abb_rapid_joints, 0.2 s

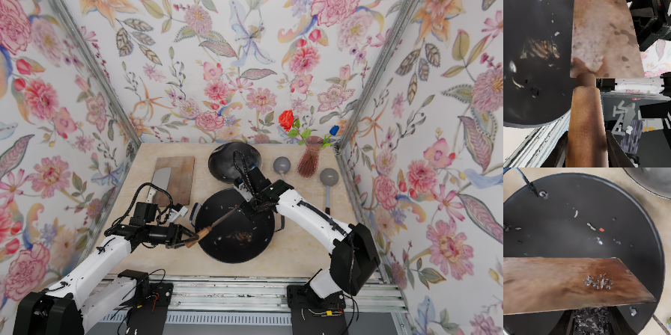R joints 40 87 71 -49 -6 -2, 264 -62 152, 26 34 -90, 70 -72 -7, 30. L joints -8 55 26 -34 71 -22, 148 122 152, 2 -96 -29, -12 -29 95, 33. Camera -124 -72 875, 64 0 -77, 1 -100 1
T_ROB_R: MoveAbsJ [40.0,86.6,70.9,-49.4,-5.6,-2.2], vmax, fine, tool0;
T_ROB_R: g_MoveTo 30.2;
T_ROB_L: MoveAbsJ [-8.2,55.3,26.4,-33.8,71.3,-21.7], vmax, fine, tool0;
T_ROB_L: g_MoveTo 32.9;

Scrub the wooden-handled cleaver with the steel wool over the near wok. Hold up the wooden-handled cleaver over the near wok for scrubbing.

T_ROB_R: MoveAbsJ [35.4,88.0,71.2,-46.5,-6.9,-7.4], vmax, fine, tool0;
T_ROB_R: g_MoveTo 0.0;
T_ROB_L: MoveAbsJ [-5.8,54.3,28.6,-45.0,73.8,-13.2], vmax, fine, tool0;
T_ROB_L: g_MoveTo 0.0;
